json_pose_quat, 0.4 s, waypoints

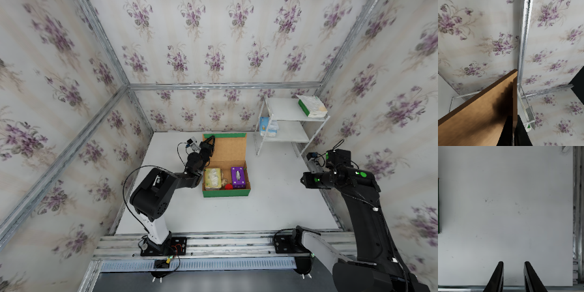R 223 -348 202, 42 -1 -91, -1 -100 1, 23. L 457 81 244, 89 -40 24, -26 0 97, 3. Camera -56 59 788, 64 -1 -77, -2 -100 1
{"right": {"position": [0.223, -0.348, 0.202], "rotation": [0.004, 0.977, -0.002, 0.215], "gripper": 0.023}, "left": {"position": [0.457, 0.081, 0.244], "rotation": [0.636, 0.537, 0.306, 0.462], "gripper": 0.003}}

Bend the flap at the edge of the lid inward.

{"right": {"gripper": 0.024}, "left": {"position": [0.440, 0.077, 0.255], "rotation": [0.656, 0.512, 0.259, 0.491], "gripper": 0.000}}
